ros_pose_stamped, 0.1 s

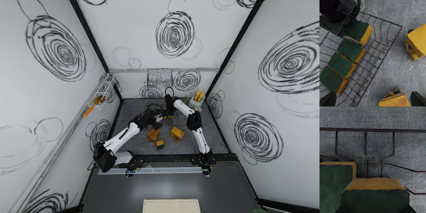R 477 -67 94, 33 -7 -94, -12 -99 3, 53. L 270 64 219, 47 -52 -71, -87 -38 -30, 91. Camera -129 65 889, 64 -1 -77, -2 -100 0
right_pose: {position: {x: 0.4766, y: -0.0670, z: 0.0943}, orientation: {x: 0.984, y: -0.059, z: 0.167, w: 0.024}}
right_gripper: {position: 0.0528}
left_pose: {position: {x: 0.2695, y: 0.0638, z: 0.2194}, orientation: {x: 0.742, y: -0.552, z: 0.373, w: 0.073}}
left_gripper: {position: 0.0912}

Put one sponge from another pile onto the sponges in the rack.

right_pose: {position: {x: 0.4801, y: -0.0671, z: 0.1074}, orientation: {x: 0.982, y: -0.071, z: 0.174, w: 0.007}}
right_gripper: {position: 0.0189}
left_pose: {position: {x: 0.2332, y: 0.1040, z: 0.1972}, orientation: {x: 0.837, y: -0.478, z: 0.255, w: 0.072}}
left_gripper: {position: 0.0924}
